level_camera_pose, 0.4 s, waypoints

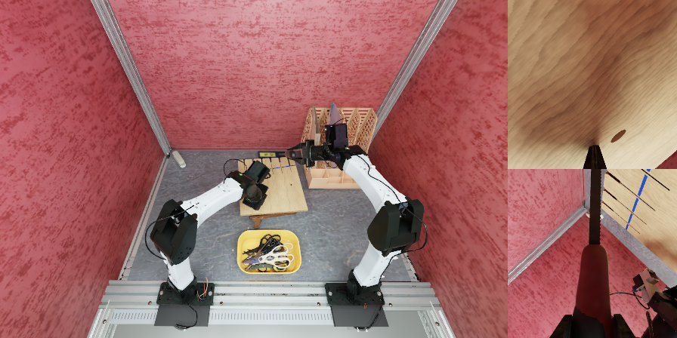R 146 592 561, -83 43 36, 5 70 -71, 29. L 35 751 444, 32 91 27, 49 -40 77, 0. Camera 885, 0 77 63, 100 0 0
R536648390417543536505570429029 L509688361532591527549460577000

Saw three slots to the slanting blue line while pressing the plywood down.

R536643388416546529506561421000 L508691360530592525550462578000
